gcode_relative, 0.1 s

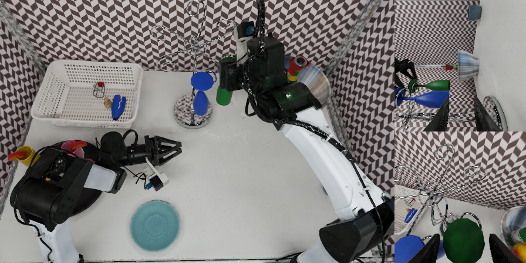R 477 -113 336, 85 24 -47, 25 -97 -3, 67. L 338 34 126, 18 -98 -1, -1 1 -100, 35. Camera -12 4 851, 49 -4 -87, -2 -100 3

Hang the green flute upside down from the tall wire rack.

T1 G91 G1 X-10.6 Y-3.4 Z2.0 A-0.1 B0.2 C0.0 S67.1
T2 G91 G1 X0.0 Y0.0 Z0.0 A0.0 B0.0 C0.0 S35.9
